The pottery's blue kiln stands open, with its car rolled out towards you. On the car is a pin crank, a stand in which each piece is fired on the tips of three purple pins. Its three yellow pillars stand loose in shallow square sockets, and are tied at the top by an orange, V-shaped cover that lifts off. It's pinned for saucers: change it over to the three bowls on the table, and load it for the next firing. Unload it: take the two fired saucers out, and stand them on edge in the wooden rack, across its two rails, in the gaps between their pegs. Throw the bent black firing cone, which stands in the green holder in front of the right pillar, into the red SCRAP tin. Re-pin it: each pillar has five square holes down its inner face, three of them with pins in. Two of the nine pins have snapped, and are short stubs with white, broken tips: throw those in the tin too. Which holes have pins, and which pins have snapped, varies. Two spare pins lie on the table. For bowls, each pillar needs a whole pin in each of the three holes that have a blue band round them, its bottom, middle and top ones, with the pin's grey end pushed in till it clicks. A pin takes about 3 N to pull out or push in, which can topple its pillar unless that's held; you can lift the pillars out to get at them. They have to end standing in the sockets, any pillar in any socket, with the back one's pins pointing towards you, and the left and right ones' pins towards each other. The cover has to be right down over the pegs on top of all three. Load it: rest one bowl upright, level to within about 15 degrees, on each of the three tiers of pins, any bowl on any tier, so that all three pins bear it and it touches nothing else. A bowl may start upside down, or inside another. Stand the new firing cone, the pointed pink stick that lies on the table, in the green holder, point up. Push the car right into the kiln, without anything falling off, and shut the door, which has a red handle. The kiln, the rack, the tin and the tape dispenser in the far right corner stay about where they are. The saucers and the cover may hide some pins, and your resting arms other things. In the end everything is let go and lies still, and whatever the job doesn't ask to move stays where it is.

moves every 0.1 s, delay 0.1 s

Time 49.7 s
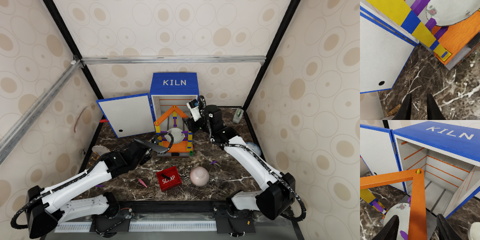C550 R506648379442537573579500562050 L454676349509563577560558445021

R499496503 L531493504504523513500
R499497503 L533492504505523514500
R499497503 L533492504505523513505
R499497503 L533492504506523513505
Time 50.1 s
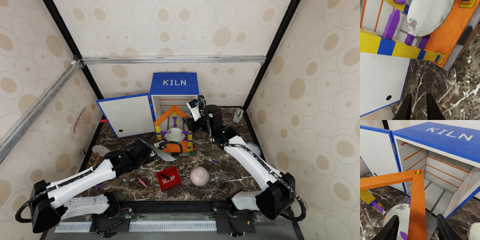C550 R506647379443537573579500562050 L460677349515564576537567436021

R499498502 L532492504506523513505
R499498502 L533492504506523513500
R499498502 L533492504506524513500
R500498502 L533492504506524512500
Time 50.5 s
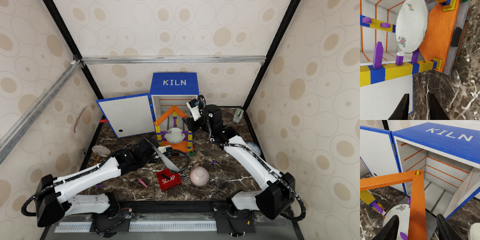C550 R506647380443536573579500562050 L467677350521564574512574433027

R500498502 L533493504506523512505
R500498502 L533494504506523512505
R500498502 L532497507505520510500
R500498502 L529500509505517507500
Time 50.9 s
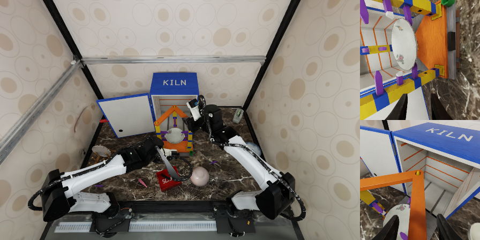C550 R506647380443536573579500562050 L473678351526564572487576437032

R500498502 L524499509504513504500
L520499509503509501500
L517498511502506499500
L516499511501504498500
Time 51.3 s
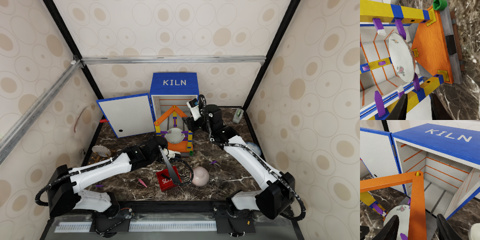C550 R506647380443536574579501561050 L478680353529565570472576442032

L514498511501503497500
L513497511501502496500
L512497511501502496500
L512499511501501496500
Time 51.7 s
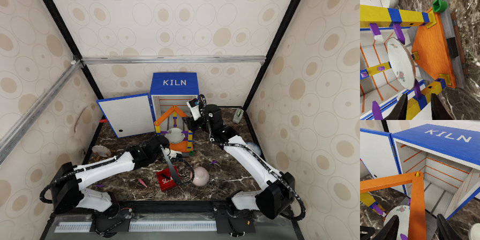C550 R506646380443536574579501561050 L480682355530565570469576443032

L511498509501501497500
L510496507501501497500
L509495506500501497500
L508494505500501497500
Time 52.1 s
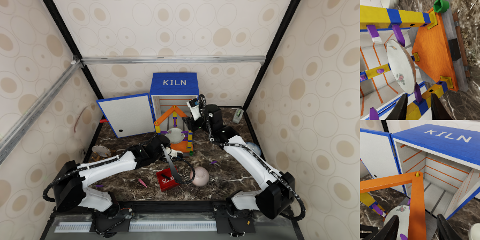C550 R506646380443536574579501561050 L481683356531565570469576443032

L508494505500501497500
L507495505500501497500
L507495504500501497500
L507495505500501497500
L507495504500501497500
L507495504500501497500
L507495504500501497500
L507495504500501497500
L507495504500501497500
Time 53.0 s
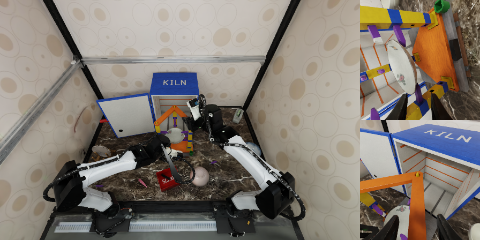C550 R506646380443536574579501561050 L481683357531564570469576443032

L507495504500501497500
L505497503
L503499501
hold
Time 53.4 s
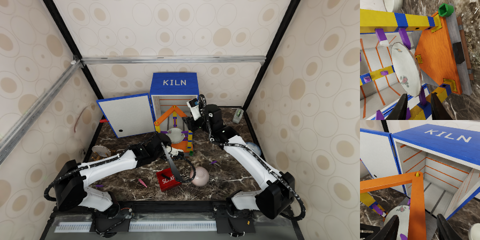C550 R506646380443536574579501561050 L483682358533564570470577444032

hold
hold
R499505501 L502504505
R497508502 L504508508
R498509502 L503508508
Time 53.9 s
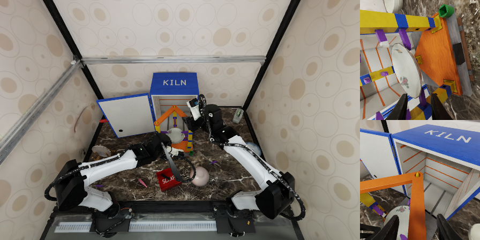C550 R506646380443535574579501561050 L483683358533564569470577443032

R498514502 L504506508
R497517502 L504503507
R497520502 L504504507
R497521501497499499500 L504504507
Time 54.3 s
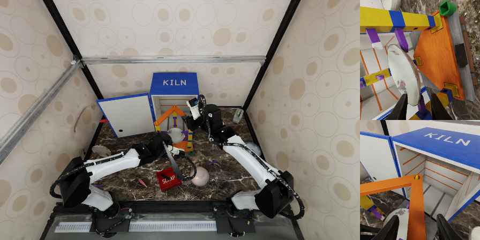C550 R505646382443533575579501561050 L484685361533564569470577443032

R497521501 L505503507
R497520500 L505503507
R498518500 L504502506
R499515499 L502500503
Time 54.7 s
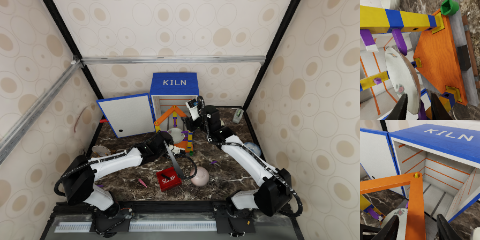C550 R505649383443534575579501561050 L485687362533564569470577443032

R499513498 L501499502
R500512498 L501498501
R500513498
R500513498497500499500
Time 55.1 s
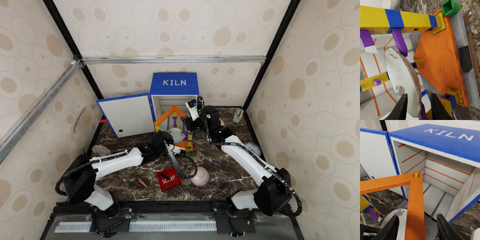C550 R505649383443533575580501561050 L485687363533564569470577443032

R500513497497500498500
R500513497497500498500
R500514497497499498500
R499513497497499499500
R499514497497499499500
R499513497497499498500
R500513497497499498500
R500513497497499498500
R500514497497499498500
R500513497497499498500
R500513497497499498500
R500513497497500498500
R500514497497500498500
R500513497497499498500
R499513497497499499500
R499513497497499499500
R500513497497499498500
R500514497497499498500
R500513497497499498500
R500513497497499498500
R500513497497500498500
R500513497497500498500
R500513497497499498500
R499513497497499498500
R499513497497499498500
R500513497497499498500
R499513497497499499500
R499513497497499499500
R500513497497499498500
R500513497497499498500
R500513497
R500513497498499498500
R500513497498500498500
R500512497
R500509498
R499508497
R499508497
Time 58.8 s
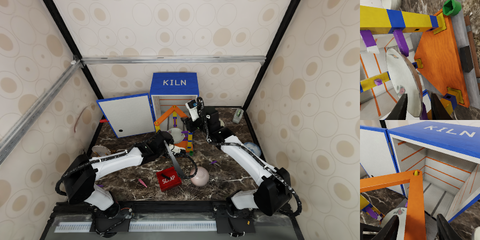C550 R505651383443534575580501561050 L485687363534564569470577444032

R499508497
R499508497
R499508497
R499506498
R499502498
hold
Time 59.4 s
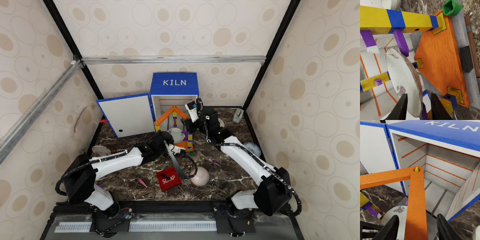C550 R505653382443536574579501561050 L485687363534564569470577444032

hold
R500500499500499500495 L500500500500500500495
R500500500500499500495 L500500500500500500495
R500500500500499500490 L500500500500500500490
R501500500500500500490 L500500500500500500490
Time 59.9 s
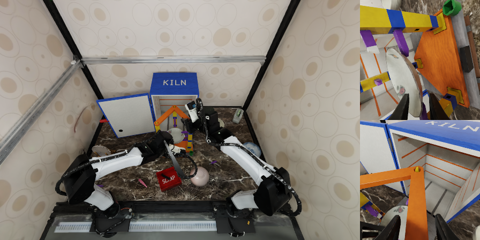C550 R504653382443536574579501561044 L485687363534564569470577444026

R501500500500500500490 L500500500500500500490
R501500500500500500490 L500500500500500500490
R501500500500500500490 L500500500500500500491
R501500500500500500490 L500500500500500500493
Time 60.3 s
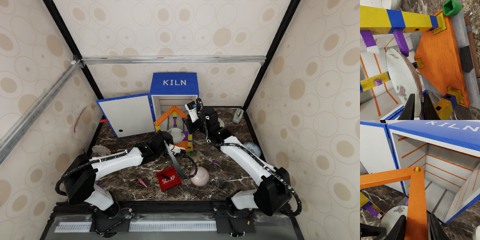C550 R504653382443536574579501561028 L485687363534564569470577444010

R501500500500500500490 L500500500500500500495
R500500499500499500490 L500500500501499500495
R500500499500499500495
R500500500500500500495
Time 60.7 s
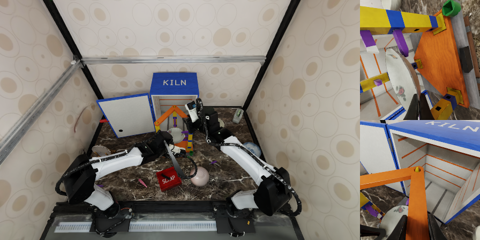C550 R504653382443536574579501561026 L486687363534564569470577443003

R501500500500500500495
R501500500500500500505 L500500500500500500505
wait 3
L500497500
L500494499
L500492499
L500489499500501499500
L500489499
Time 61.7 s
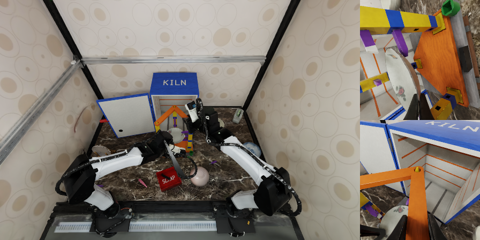C550 R504653382443536574579501561026 L485687363533564569470576443003

L501489499
L501489500
L501489500
L501489500
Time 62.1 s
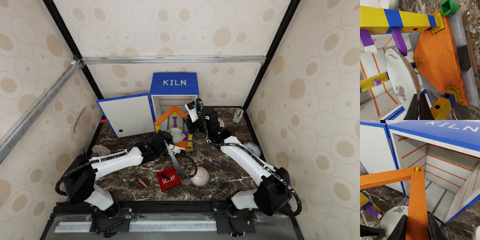C550 R504653382443536574579501561026 L485687363533565568469576443003

L501489500
L501489501
L501489501
L501489501
L500490500
L500491500
L500491500
L500491500
L500491500
L500491500
L500491500
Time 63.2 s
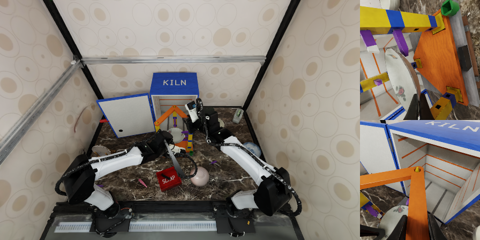C550 R504653382443535574579501561026 L485687363533565568469576443003

L500493501
L500496501
hold
hold
